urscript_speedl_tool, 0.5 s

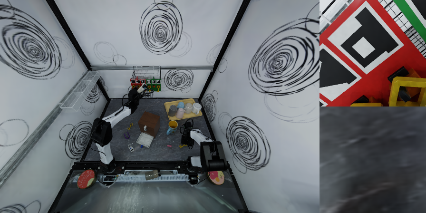R 236 879 303, 0 100 0, 97 0 -25, 45. L -181 557 681, 2 2 100, 72 69 -3, 46. Camera 892, 1 77 64, 100 -1 0

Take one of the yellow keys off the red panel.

speedl(in_tool([-0.002, 0.000, 0.000, 0.00, 0.00, 0.00]), a=5) # right
rq_move(130) # right
speedl(in_tool([0.000, 0.002, 0.020, 0.01, -0.01, -0.04]), a=5) # left
rq_move(130) # left
